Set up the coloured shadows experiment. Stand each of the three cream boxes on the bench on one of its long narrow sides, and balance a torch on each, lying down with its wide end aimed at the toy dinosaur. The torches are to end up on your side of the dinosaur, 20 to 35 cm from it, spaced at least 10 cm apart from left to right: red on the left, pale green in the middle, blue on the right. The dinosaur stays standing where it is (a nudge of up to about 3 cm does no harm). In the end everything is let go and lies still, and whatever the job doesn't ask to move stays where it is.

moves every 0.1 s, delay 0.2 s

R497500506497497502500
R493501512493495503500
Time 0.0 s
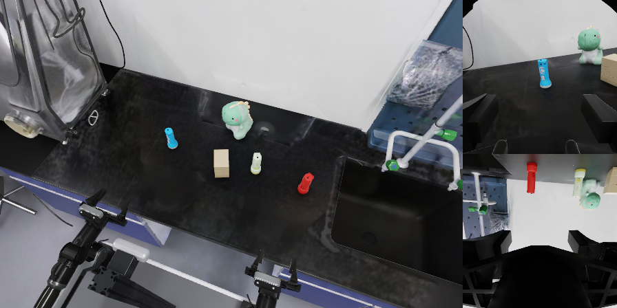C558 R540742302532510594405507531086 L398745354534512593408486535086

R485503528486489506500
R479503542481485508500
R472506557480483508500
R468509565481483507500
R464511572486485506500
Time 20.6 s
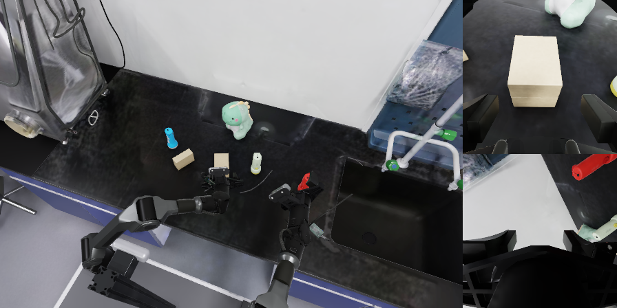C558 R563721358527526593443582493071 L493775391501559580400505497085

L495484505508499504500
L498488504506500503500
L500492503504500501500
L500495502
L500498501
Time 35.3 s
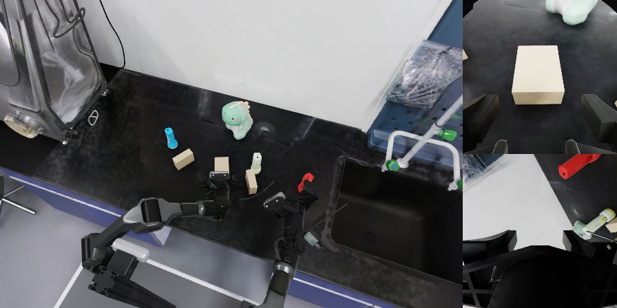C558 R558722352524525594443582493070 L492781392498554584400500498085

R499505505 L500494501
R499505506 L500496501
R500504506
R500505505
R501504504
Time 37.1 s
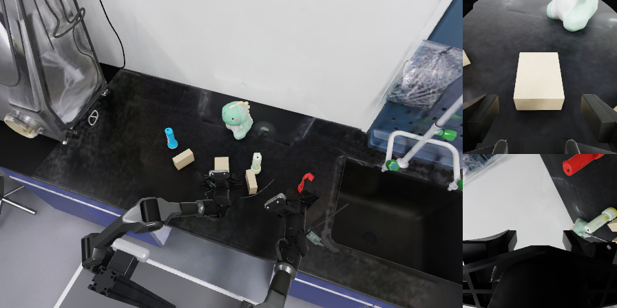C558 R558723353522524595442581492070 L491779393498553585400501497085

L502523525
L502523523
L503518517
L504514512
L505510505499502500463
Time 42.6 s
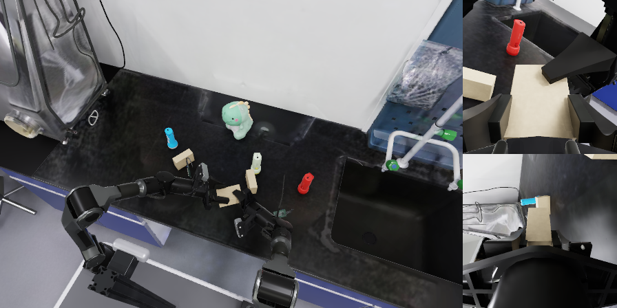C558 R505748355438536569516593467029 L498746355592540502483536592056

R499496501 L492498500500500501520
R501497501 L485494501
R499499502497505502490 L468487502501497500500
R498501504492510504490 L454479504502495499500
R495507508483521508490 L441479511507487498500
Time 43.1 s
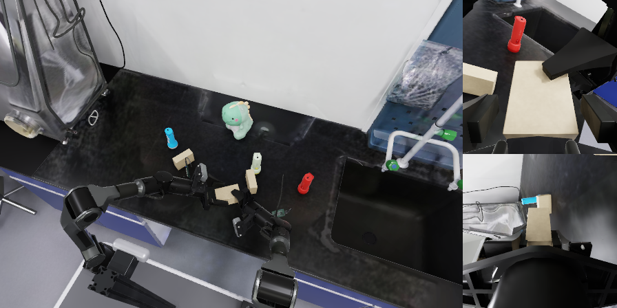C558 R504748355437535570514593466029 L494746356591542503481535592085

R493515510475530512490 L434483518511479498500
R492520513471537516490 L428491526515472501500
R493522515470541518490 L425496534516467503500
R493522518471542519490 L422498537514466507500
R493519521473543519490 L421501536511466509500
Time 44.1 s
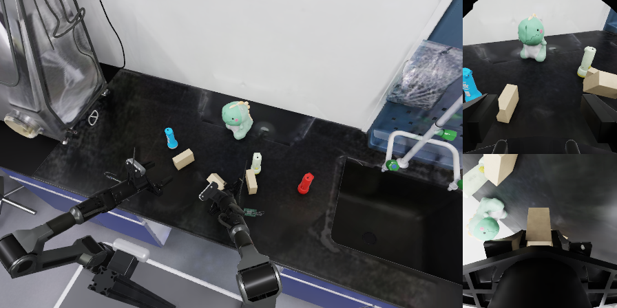C558 R491760369488568572422538450029 L432735376553541574418503557085

R492512528486545514490 L426501528486476510500
R493511530488545515490 L444498522488483506500
R494508531490544515490 L459498518491488503500
R498510525493537511490 L479500514495494503500
R501512517495530507490 L491503512498498503500
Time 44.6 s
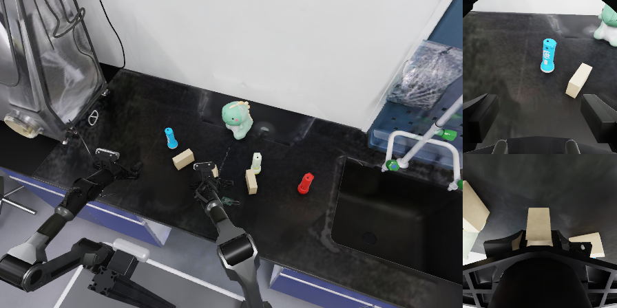C558 R482770381505582556400506500029 L405735384523558578404502527085

R508508509498518500490 L497504511
R512502505500508495490 L499503511
R515491503502501492490 L499503511
R516483503504499492490 L499503511
R515480503504499492490 L499501509
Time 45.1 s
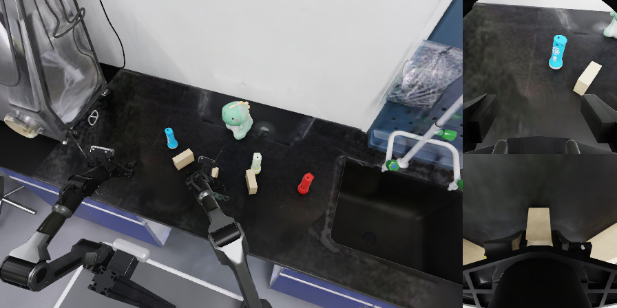C558 R478781386510589545407493535029 L401735384520561576403503524085

R515480503504498491490 L499498507
R515479503504498491490 L499497505
R516479504504498491490 L499497503
R515481503503498491490
R512485503503498493490
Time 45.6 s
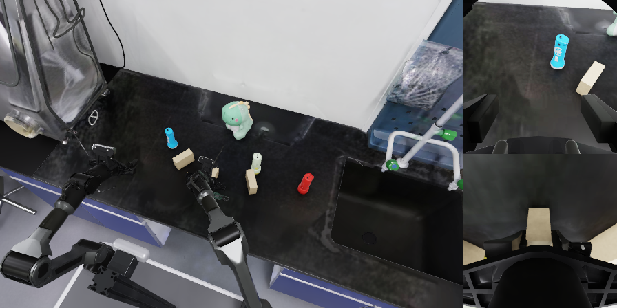C558 R478781386511588545407493535029 L401735387519561577403501524085

R508490502502498495490
R505495502501499497490
R503500500
hold
hold
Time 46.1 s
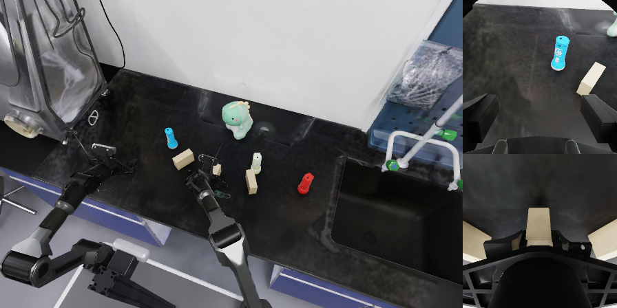C558 R481777386515587548406498534029 L401735387519561577403501524085

hold
R500504500
R500507499
R500507499
R499508500
R498508501
R498507502
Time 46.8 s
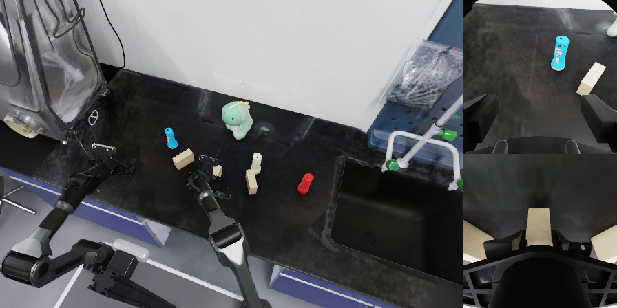C558 R482778386516587547406500533029 L401735387519561577403501524085

R498509501
R498510501
R498510501
R498511501
R498512501
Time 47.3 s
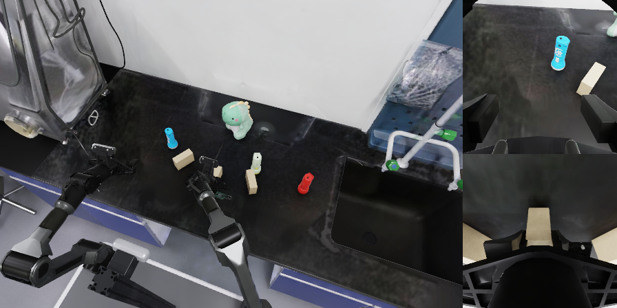C558 R482780386516587547406499533029 L401735387519561577403501524085

R499511501
R499512501
R498513502
R498511502
R498509501
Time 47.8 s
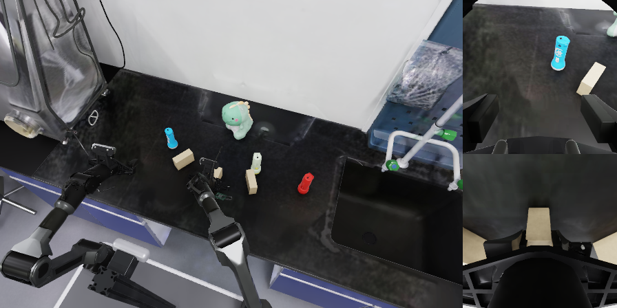C558 R482782386516586548406499533029 L401735387519561577403501524085

R498509500
R500500500500500500490
hold
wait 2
R499501500500500500540
R499501499500500500540
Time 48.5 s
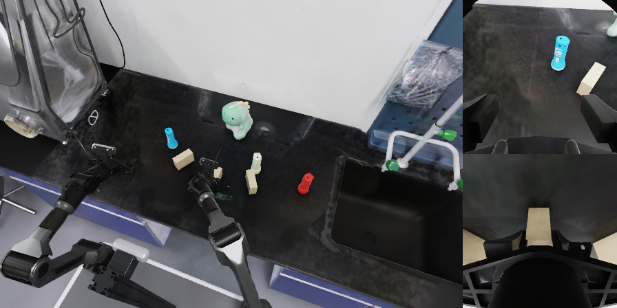C558 R482782386516586548406499533029 L401735387519561577403501524085

R500500499500500500529
R500500499500501500510
R499492497
R498484494
R497469488
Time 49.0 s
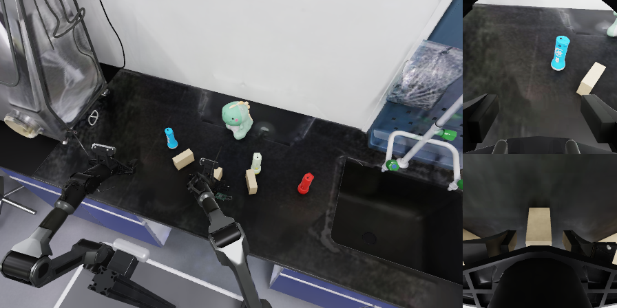C558 R482782386516586548406499533070 L401735387519561577403501524085

R497457483
R513462492503508497516
R529472503505514495516
R553486520510523491508
R572492533515529488500
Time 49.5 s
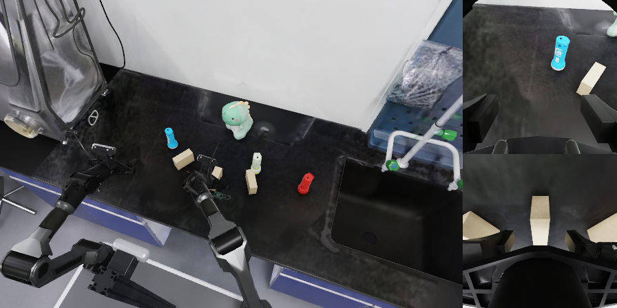C558 R483768383521584550407500538085 L401735387519561577403501524085

R584494538519532486500
R588494536521532485500
R572492527518526487500
R556490519515519490500
R534491509508512492500
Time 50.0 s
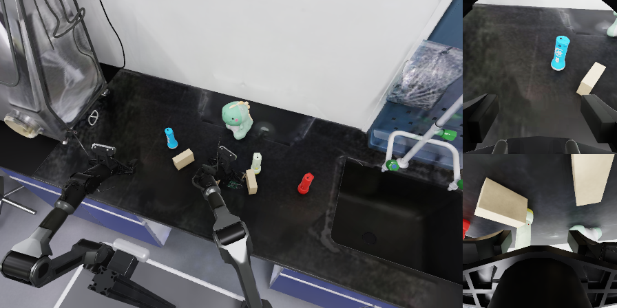C558 R508766395549568555426500567085 L401735387519561577403501524085

R520493503504507494500
R513494500502504495500
R511495499501503496500
R511496499500503496500
R511496498500503496500
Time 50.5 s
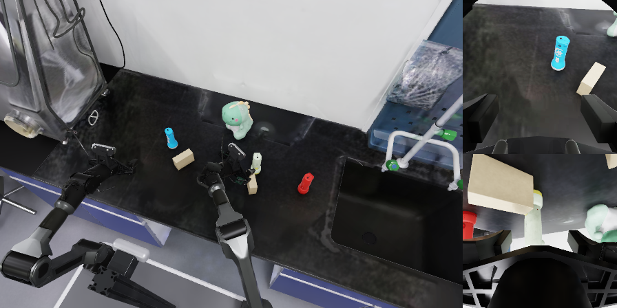C558 R516765399558560555434496575085 L401735387519561577403501524085

R510497498500503497500
R507498499500502498500
R505499500
R502500500
hold
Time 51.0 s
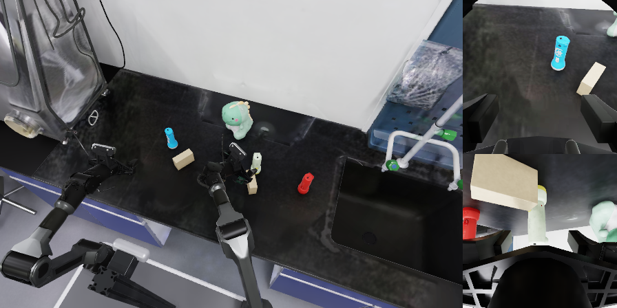C558 R519764399561558554435498576085 L401735387519561577403501524085

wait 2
R503503504 L501507510503501503500
R507506507 L502513520506502506500
R515512514 L510529539511508511500
R521517519500499499500 L518542551513514513500
R521518521 L519539552514515510500
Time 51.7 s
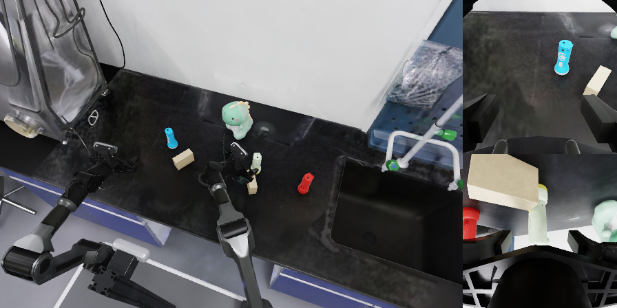C558 R521766401562558552437498577085 L401738393517557580404493525085

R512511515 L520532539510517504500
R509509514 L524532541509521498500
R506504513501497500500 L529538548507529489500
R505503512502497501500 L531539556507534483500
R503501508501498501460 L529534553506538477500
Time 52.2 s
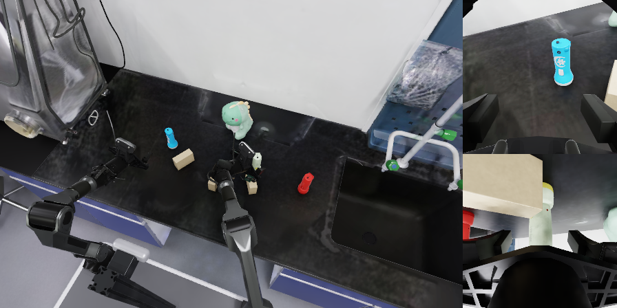C558 R529772406563558552437499578085 L409759415535549580415482549085

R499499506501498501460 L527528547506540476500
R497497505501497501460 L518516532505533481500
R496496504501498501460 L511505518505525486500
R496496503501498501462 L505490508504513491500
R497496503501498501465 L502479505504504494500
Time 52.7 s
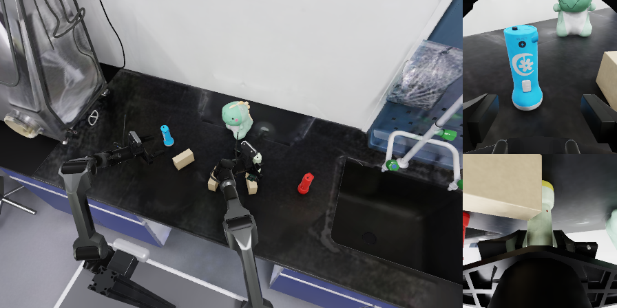C558 R530774408563557552437499578036 L419780432581531550447500585085

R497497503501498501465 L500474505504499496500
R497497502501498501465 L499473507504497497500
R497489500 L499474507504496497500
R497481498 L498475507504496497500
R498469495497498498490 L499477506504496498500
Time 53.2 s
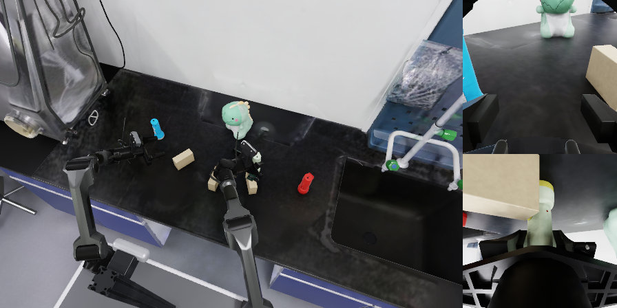C558 R530773408562557554435499576036 L420781432585529544453502588085

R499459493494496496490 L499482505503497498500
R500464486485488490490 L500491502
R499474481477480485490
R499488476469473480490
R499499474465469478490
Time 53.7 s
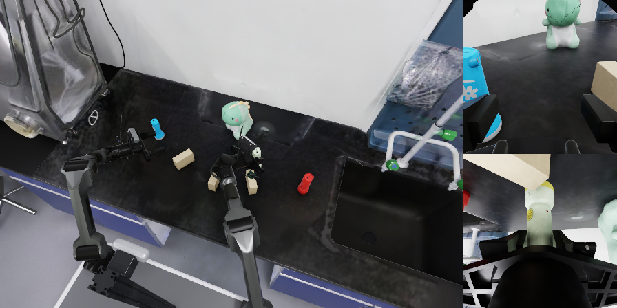C558 R529762406561559553429511569036 L419775434584525548451499587085

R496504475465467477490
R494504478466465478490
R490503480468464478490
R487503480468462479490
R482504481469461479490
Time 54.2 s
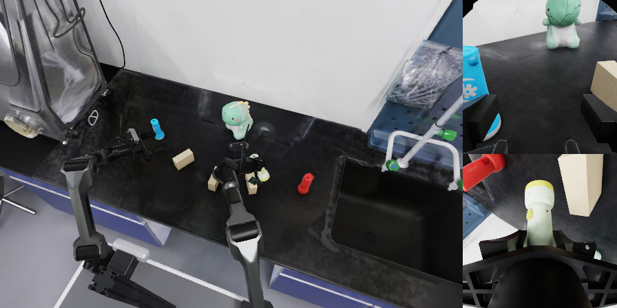C558 R529760395557566549420557516036 L419775434584525548450500587085

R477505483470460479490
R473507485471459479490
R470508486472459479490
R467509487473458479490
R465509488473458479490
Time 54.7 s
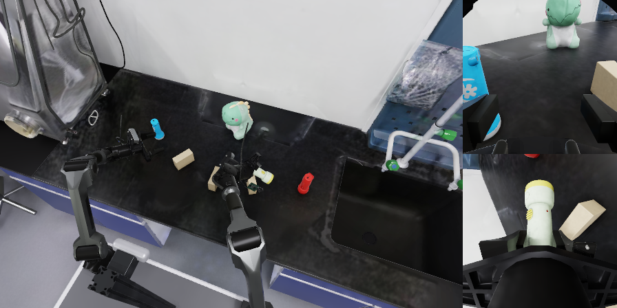C558 R525759388551571549450571449036 L419775434584525548450500587085

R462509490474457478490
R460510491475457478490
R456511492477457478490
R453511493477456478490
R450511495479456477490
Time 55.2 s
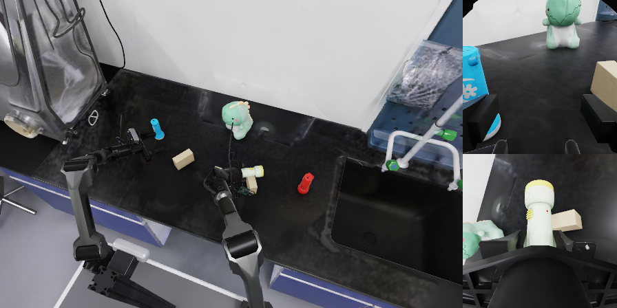C558 R511759384542574552521548415036 L419775434584525548450500587085

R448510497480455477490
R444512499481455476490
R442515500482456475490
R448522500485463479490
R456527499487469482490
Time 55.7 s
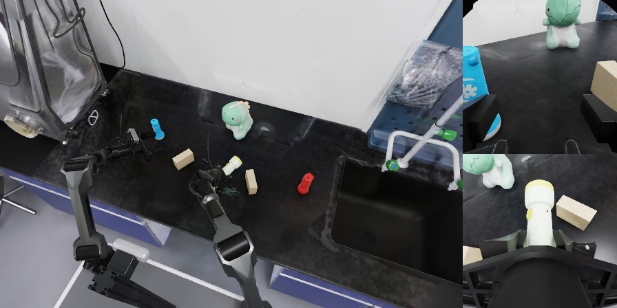C558 R493758384533575557576515437036 L419775434584525548450500587085

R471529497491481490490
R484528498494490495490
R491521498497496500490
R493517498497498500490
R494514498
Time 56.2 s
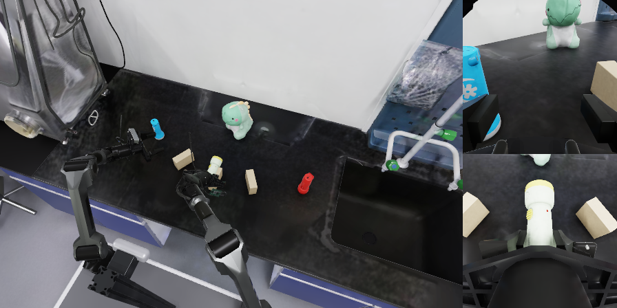C558 R481764384528577558593493465036 L419775434584525548450500587085

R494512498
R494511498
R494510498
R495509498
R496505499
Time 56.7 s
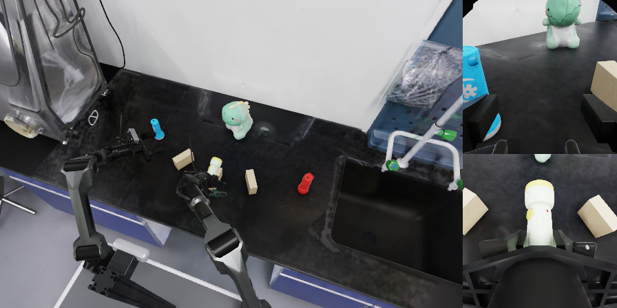C558 R481766384528577557593492465036 L419775434584525548450500587085

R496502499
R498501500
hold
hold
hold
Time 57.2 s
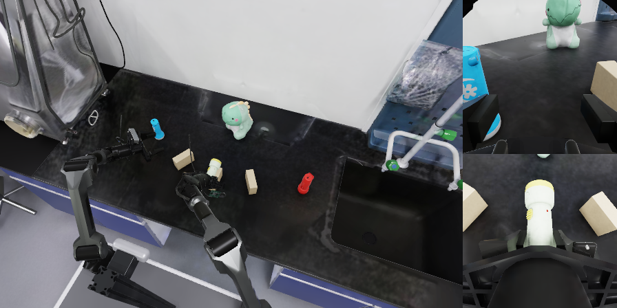C558 R480767384527578557594492466036 L419775434584525548450500587085

hold
R500503501
R501506502
R501505501
R501506500
R502507499
R502508499
R503509499
R503510498
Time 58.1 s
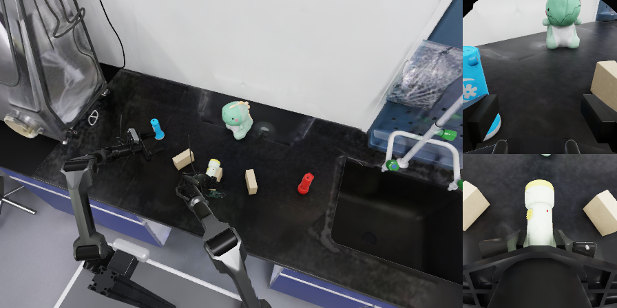C558 R479769384526578557594493467036 L419775434584525548450500587085

R503508498
R503508499
R503509499
R503507499
R503508499
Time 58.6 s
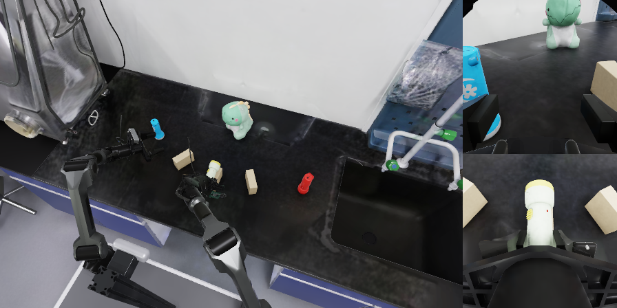C558 R479772384526578557594493466036 L419775434584525548450500587085

R503509499
R503508499
R503506498
R504505498
R504505498
